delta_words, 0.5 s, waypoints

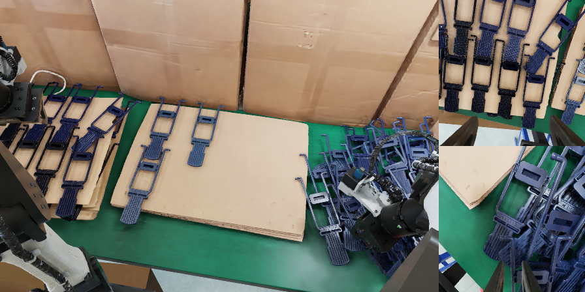R 284 649 275, -29 93 23, 79 10 61, 19. L -388 501 441, -3 95 32, 100 0 7, 76. Camera 728, 0 80 60, 100 0 0

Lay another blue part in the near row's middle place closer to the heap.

R left 4 down 17 away 4 tipaway 0 close 1 L right 1 up 1 tipaway 1 tipright 1 open 1
